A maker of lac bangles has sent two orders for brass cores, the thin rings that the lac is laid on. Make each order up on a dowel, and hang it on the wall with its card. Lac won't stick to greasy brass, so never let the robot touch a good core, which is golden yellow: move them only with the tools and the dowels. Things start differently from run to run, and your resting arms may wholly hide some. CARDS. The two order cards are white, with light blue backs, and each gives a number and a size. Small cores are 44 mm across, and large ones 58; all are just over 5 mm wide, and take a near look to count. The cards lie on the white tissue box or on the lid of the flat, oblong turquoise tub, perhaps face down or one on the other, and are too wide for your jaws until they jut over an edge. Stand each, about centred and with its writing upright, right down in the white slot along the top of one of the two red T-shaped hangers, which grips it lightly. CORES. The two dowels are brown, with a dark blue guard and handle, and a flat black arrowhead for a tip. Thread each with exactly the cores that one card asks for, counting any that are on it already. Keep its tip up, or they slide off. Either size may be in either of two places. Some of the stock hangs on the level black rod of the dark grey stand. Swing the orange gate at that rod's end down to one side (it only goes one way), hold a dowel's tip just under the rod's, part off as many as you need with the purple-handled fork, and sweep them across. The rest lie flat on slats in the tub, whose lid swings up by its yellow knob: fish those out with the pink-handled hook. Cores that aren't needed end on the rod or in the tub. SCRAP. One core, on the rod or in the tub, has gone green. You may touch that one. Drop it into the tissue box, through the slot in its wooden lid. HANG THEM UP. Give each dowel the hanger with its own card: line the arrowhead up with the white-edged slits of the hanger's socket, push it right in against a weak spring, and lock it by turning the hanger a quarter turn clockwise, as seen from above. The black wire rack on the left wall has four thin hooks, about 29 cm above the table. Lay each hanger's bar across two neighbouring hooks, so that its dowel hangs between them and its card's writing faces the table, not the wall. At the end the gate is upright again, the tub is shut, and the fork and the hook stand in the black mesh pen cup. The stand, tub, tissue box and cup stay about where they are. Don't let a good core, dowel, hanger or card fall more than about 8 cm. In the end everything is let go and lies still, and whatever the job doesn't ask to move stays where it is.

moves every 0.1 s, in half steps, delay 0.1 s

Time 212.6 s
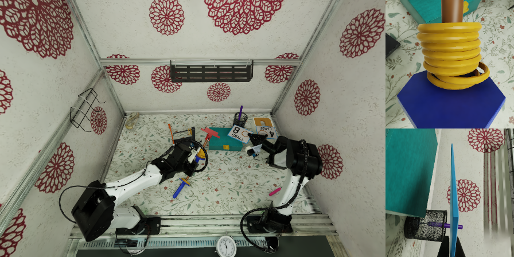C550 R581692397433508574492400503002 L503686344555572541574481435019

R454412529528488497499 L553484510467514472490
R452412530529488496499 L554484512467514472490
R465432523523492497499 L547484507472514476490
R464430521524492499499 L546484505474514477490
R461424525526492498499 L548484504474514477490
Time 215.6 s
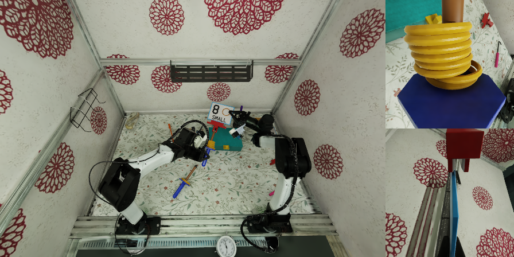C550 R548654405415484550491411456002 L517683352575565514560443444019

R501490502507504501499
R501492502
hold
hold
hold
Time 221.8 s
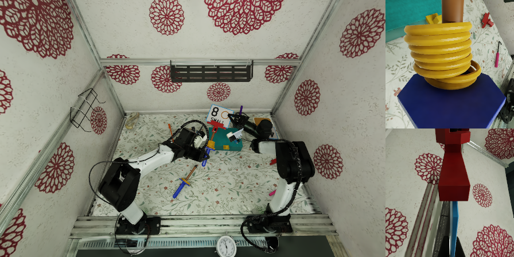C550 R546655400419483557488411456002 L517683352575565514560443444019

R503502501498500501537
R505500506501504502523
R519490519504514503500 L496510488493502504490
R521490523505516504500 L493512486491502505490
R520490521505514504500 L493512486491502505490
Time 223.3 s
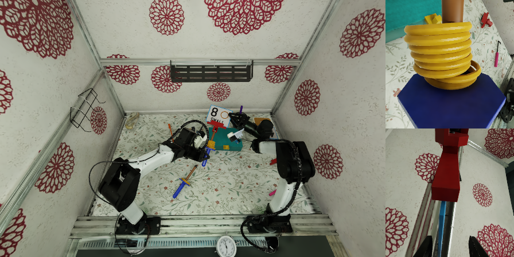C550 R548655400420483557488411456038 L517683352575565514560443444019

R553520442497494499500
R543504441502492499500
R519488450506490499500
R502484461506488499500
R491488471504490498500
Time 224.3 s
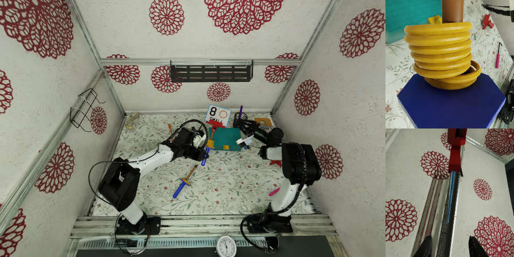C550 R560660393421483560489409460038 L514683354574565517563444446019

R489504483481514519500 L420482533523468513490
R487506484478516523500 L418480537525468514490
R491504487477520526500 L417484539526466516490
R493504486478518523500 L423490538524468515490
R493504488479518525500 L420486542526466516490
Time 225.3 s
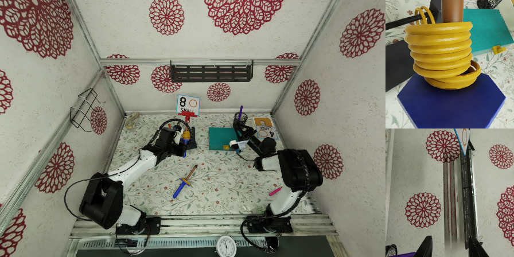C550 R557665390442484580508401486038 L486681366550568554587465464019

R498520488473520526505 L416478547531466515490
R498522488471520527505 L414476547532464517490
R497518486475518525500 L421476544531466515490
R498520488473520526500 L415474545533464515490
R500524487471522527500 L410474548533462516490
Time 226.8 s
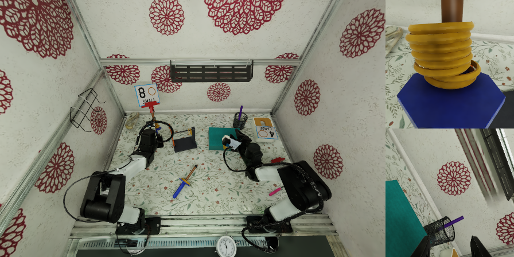C550 R555675386479508597549415518042 L444682387496547588599493508019

R499524485473520526505 L409480537532460517490
R497522486474520527505 L406478536533458516490
R493512488477518526500 L413478532531460515490
R493512488477518526500 L408478531532458517490
R495516487474520527500 L403472531534458518490
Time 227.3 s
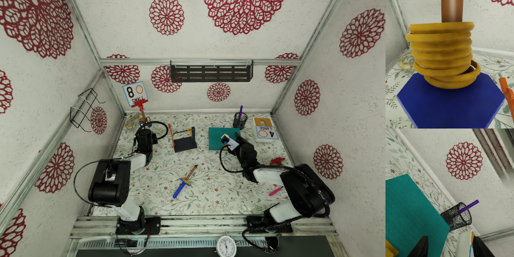C550 R555680385488520597561424523047 L431685394478537590597499524019

R495514487477518526500 L411468529535460515490
R493516486476520526500 L408462531537458514490
R493520483474520527500 L406452536540458515490
R492516484477518526500 L415448536540460515490
R493516483476518526500 L410454531540458515490
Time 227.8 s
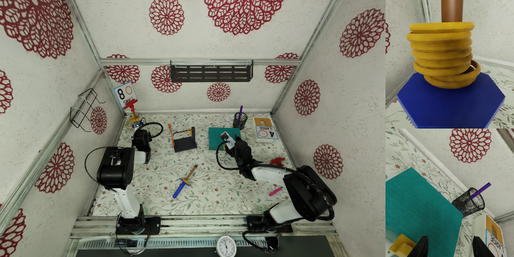C550 R554683384497533594574437525047 L417689401459525588591504542019

R492518481476520526500 L408462526538458516490
R492514481477518526500 L415466522535460515490
R492516480476520526500 L410470518534460514490
R493518479474520527500 L410470518535458515490
R492516481477518526500 L420470515534462514490
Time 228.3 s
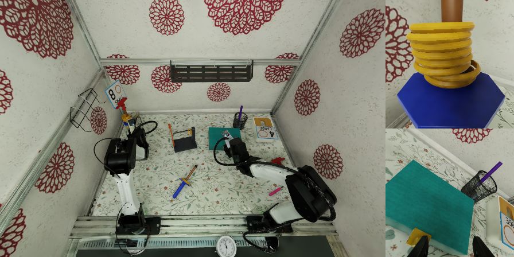C550 R554687382503546589585451522047 L402690409441508581581504559019

R492522480474520527505 L422470503528470510490
R491528478473520526505 L430468492521478505490
R489526479474518523500 L440466489518482504490
R488536477470520525500 L460470492514486501490
R489542474465522528500 L480482492510492502490
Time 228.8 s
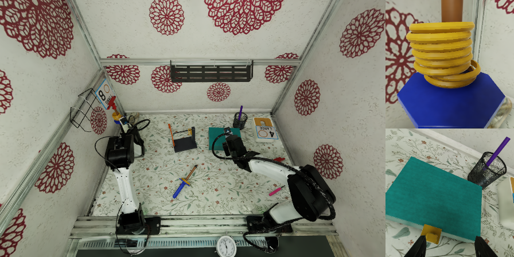C550 R553688381506557582593468515051 L388687411431497572572502569019

R485544472460522532500 L495494494505494502490
R484542470460522532500 L499494494504494500490
R487538471467516527500 L499496494506494499490
R487538471467514524500 L499496494506494499490
R489538470469514523500 L497494495506494499490
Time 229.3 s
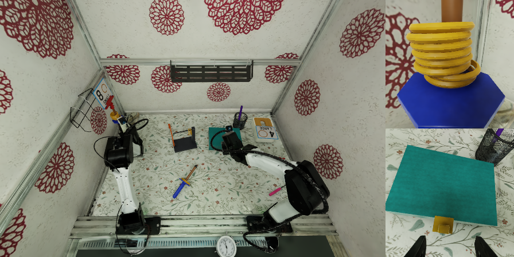C550 R551692379506571570599485506051 L387686411430496571571501570019

R489534474470516525500 L497496495504496500490
R491530478474516523500 L498496496
R491526478474512520500
R492520481481508515500
R493516483485504510500
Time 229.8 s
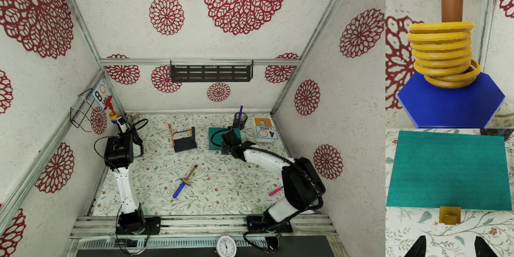C550 R550696377504579561600497497051 L386685410428494569570500572019

R494512485489500506500
R495510487491498505500
R494510489492498502500
R494508489492498502500
R495508491494498501500
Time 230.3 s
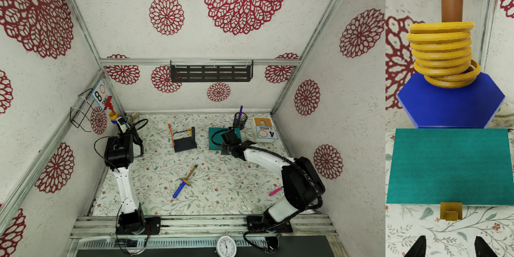C550 R550697376503582558600500496051 L386685410428494569569500572019

R497504495
R498502496
hold
hold
hold
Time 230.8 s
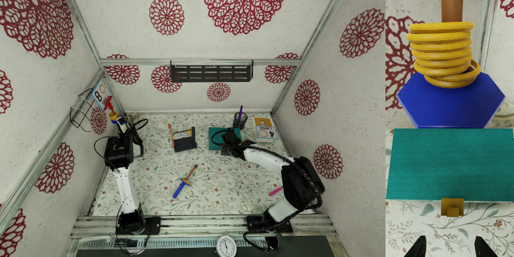C550 R550698375502583556600500496051 L386685410428494569569500572019

hold
R500508509 L491502500
R499518516 L482502500
R501536531 L467502502
R502544542504502503500 L458502502
R500538543506500503500 L455502501
R498528539508498503500 L460508501
R495516534508498503500 L469510505497506499490
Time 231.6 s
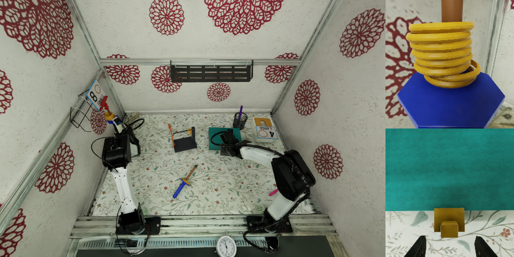C550 R551707380503584554600500494051 L378685410427493568568499573019

R496514531507498501500 L475512509497506499490
R497508524507498501500 L484510508497506499490
R498500517507496501500 L486508507497506499490
R498494513507496501500 L488508507497506499490
R498496510504496500500 L485508506
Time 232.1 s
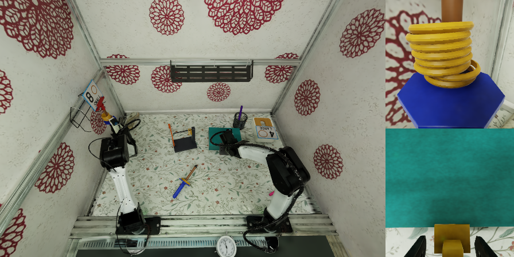C550 R550710383503584555600501494051 L375686410427493568569500573019

R502496508 L482508505
R501498506 L486508503
R501498506 L488506504
L489506506
L494504505
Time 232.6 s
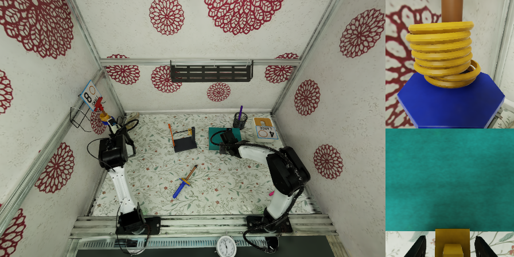C550 R550709384502583556600501495051 L372687410428493569569500573019

L496504505
L497504504
L497504504
L497504504
L497504504
hold
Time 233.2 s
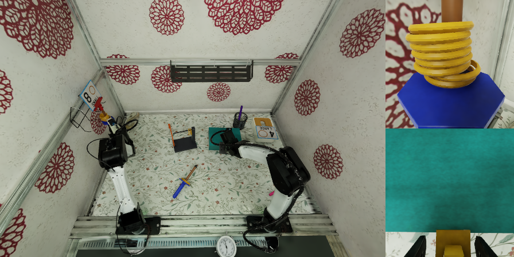C550 R550709384502582557600501496051 L371688410428494569569500572019

hold
hold
hold
hold
hold
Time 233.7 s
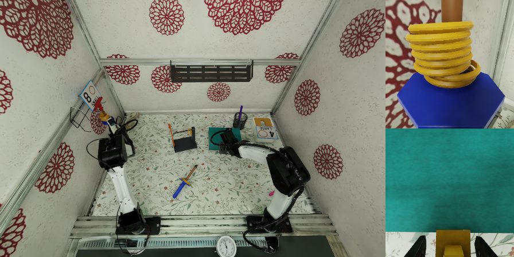C550 R550709384502582557600501496051 L371688411429494570570500571019

hold
R501502497500502500479 L499502498
R501502497500502500479 L499506498
R501502497500502500488 L499516498
L499522498
L499522498
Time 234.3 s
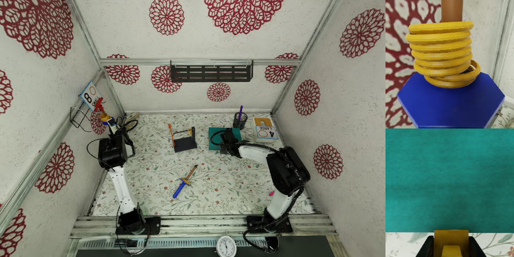C550 R551709384503582556600500495034 L371690411429496570570501571019

L499516498505498502490
R497480499503500501506 L500512496
R498458501 L502514495
R500430509507500501500 L503514494
R499402516509500500500 L503514494
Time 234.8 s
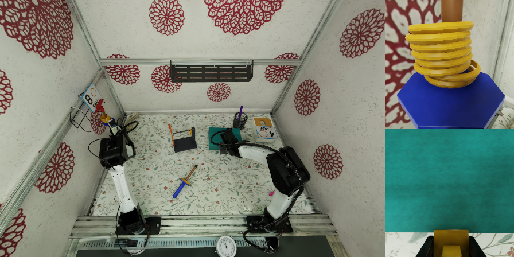C550 R551709384503583556600500495034 L371692411429493570570500571019

R499396519512500501500 L503514494
R499382532516500501500 L502514495
R498374544522500502500 L502514495
R500380547522500502500 L502514495
R500372564527500504500 L502514495
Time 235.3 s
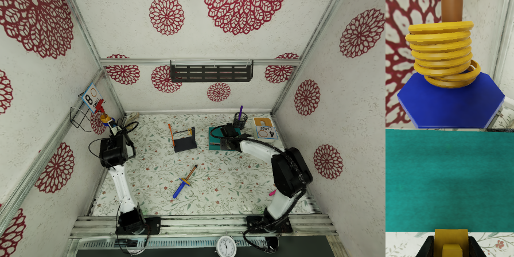C550 R551700385504584554600498496034 L371692411429492570570499571019

R501364579531500504500 L502514495
R500370581534500505500 L500514496
R500376595536500504500 L500514496
R501392601533500503500 L500514496
R501412592528500501500 L501514497
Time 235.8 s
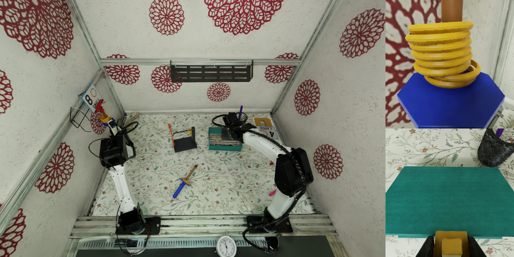C550 R551684394503581559600500495034 L371692411429492570570499572019

R500426595525498500500 L501514497
R500440595522498500500 L500514500
R500450586518498500500 L499512498
R499462589518498500500 L500512500
R500472590515498499500 L500512500
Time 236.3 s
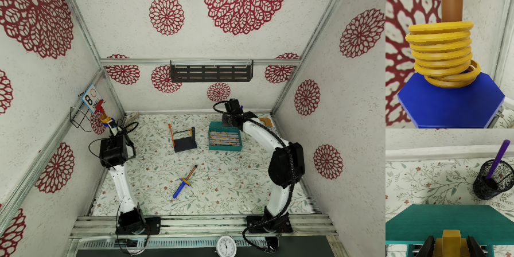C550 R552673410503573568600500495034 L371692411429492569570499572019

R500478581513498500500 L500512500
R498488578512498501500 L500512500
R497496567509498500500 L500512500
R498498564509498500500 L500512500
R498500556507498501500 L500512500
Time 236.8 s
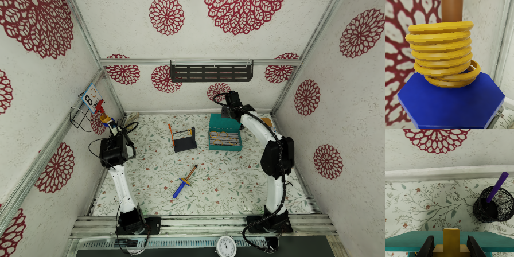C550 R552669426504568573600500495034 L371692411429492569570499572019

R495502539 L500512500
R495504534 L500512500
R495504530 L500512500
R496504527503498501500 L500510500
R497504524 L500510500
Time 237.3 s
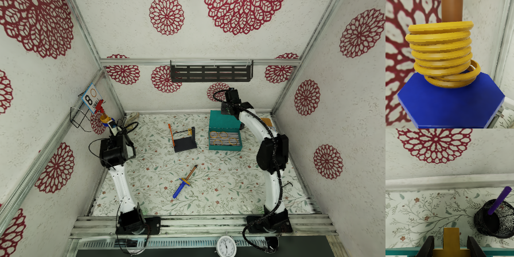C550 R553670431504567574600500495034 L371692411429492569570499572019

R496504522503498501500 L500510500
R495504525 L502510499
R497504524 L502510499
R496504518 L500510500
R497502511 L500510500
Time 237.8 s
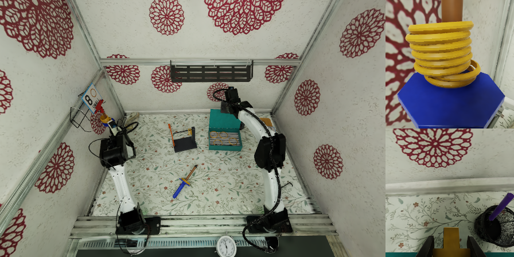C550 R553671435504566575600500495034 L371692410429492569570499572019

R497502506 L500510500
R497502506 L500510500
R497500506 L500510500
R496500505 L500508500
R496500502 L500508500
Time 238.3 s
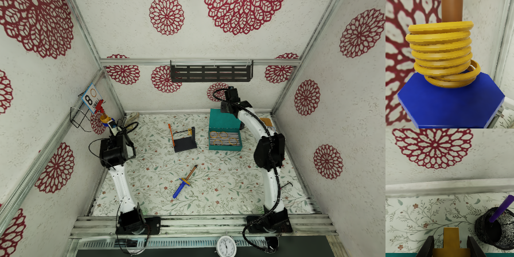C550 R553671436504566575600500495034 L371692410429492569570499572019

L500508500
L500508500
L500508500
L500508500
L503508501
L500508500
L500508500
L500508500
L500508500
R496500500503498501521 L500508500497500499538
R497500499503498501521 L500508500497500499538
R503500501502500499513 L500502500500500500529
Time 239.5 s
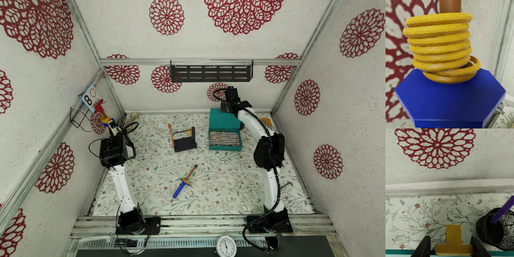C550 R552671436502566575600502496048 L371696410428496570570501572041

R509498500 L497456506516500505500
R509492500503504496500 L496428509524500508500
R509492500503504496500 L496428509524500508500
R509492500503504496500 L497432508522500507500
R509494500 L498442505519500506500
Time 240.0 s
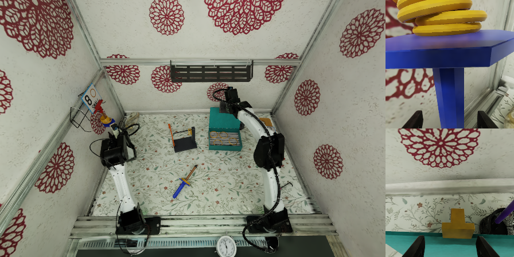C550 R551672436501566575600502497054 L371699410428500570570503572056

R506494499 L499454503514500504500
R504494498 L498464501511500503500
R502492499 L500476500505500502500
R502492499 L500490500
R502492499
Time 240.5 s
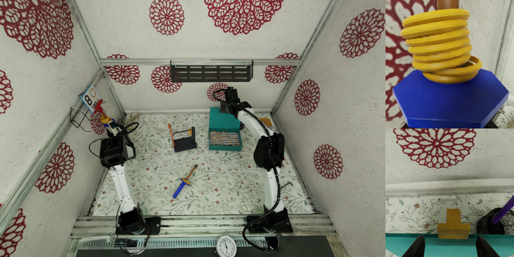C550 R552672436503566575600501496054 L371693410428493569570499572056

R499486489 L500508500
R498478479 L500510500
R498458458 L510512493
R498432445 L518512484
R495422444506500503500 L538516464493500495500
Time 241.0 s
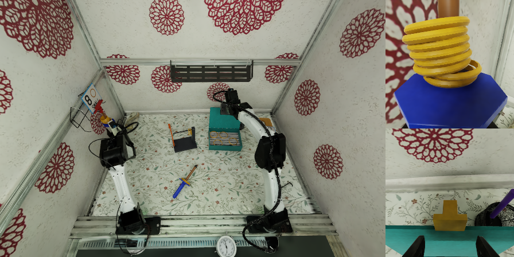C550 R553673433504567574600499495054 L371693410428493569570499572056

R493430452506500503500 L553518447494500492500
R494474454496500502500 L566512440495500494500
R497518452485500501500 L568508440497500495500
R499552437476502501500 L549508452
R497562425471502504500 L531506464500496496500
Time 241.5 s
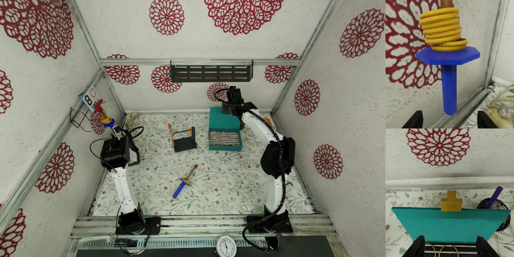C550 R552665425503566575600499497054 L382695401429500571571501571056

R494556415471502504500 L516504475
R491528437479502507500 L509506479
R489526436480500508500 L506508486
R489530436480500508500 L506510490
R492542429475500509500 L505508493
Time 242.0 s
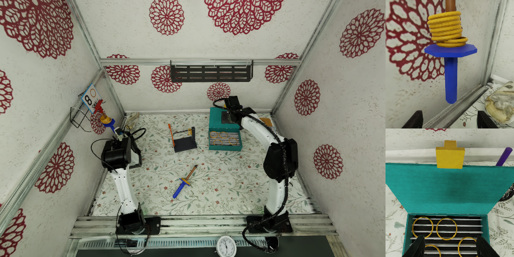C550 R553675413504576564600498496054 L384695397428500569569499572056

R489536436477500508500 L505510493
R488524452481502508500 L505510493
R490518455486502507500 L506508495
R490514460486502507500 L503506496
R493514461488502507500
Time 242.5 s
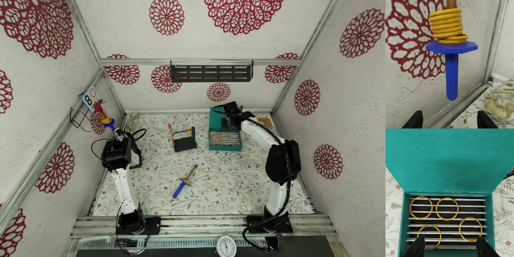C550 R552682405504583556600498496054 L385695397428500569569499572056

R491510466488500507500
R491510466488500507500
R492508468489500506500
R492508468489502506500
R493508470490502507500
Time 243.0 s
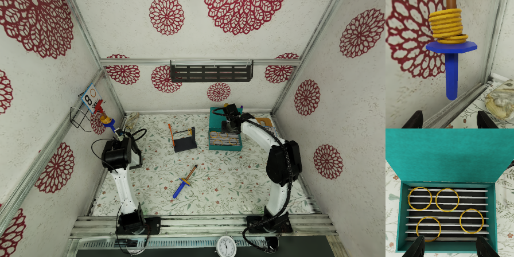C550 R552685401504585552600498496054 L385695397428500569569499572056

R493502474492502506500
R494500476492500506500
R492498481494500505500
R492496481494500505500
R493498483494500505500
R493498483494500505500
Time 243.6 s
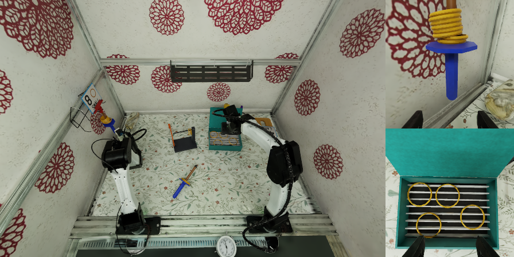C550 R552686399503586551600498496054 L385695397428500569569499572056

R494498485496500505500
R496498488
R499500494
hold
hold
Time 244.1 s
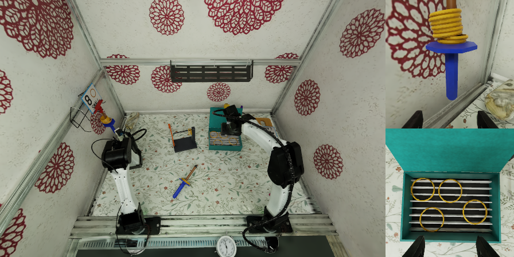C550 R551685397501587549600501496054 L385695397428500569569499572056

hold
hold
R517506493497498499500 L516502505494504497500
R535512486495496498500 L532502510490508494500
R557514475492492497500 L552502518481512490500
R575510472492490497500 L569498524477516487500
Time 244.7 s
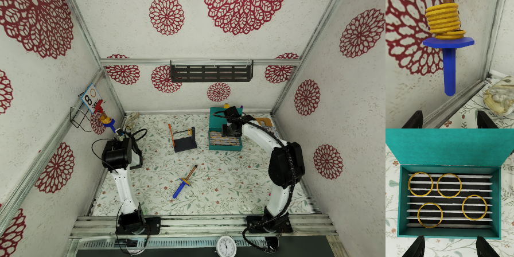C550 R553688395501589546600500497054 L387696397429503570570500571056

R583508472492486497500 L575500526475516486500
R556504482496486497500 L554510517476510488500
R553508481495482498500 L551520516473510487500
R558514476492480497500 L552518518470510486500
R570518470490480498500 L564506523472512485500
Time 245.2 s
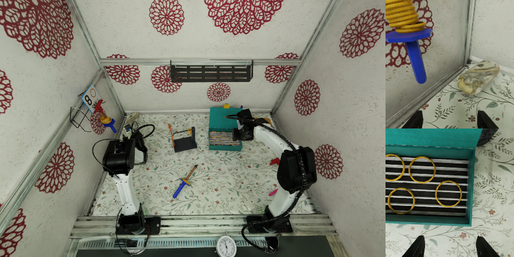C550 R567690388501592540600499500054 L400696401437517576577503563056

R561512479494484497500 L555494523478510489500
R557512475494482497500 L556498520478510489495
R558514472492480497500 L557506518473510487495
R569518464490478498500 L568506521472514485500
R560514473492482497500 L559498518477512487500
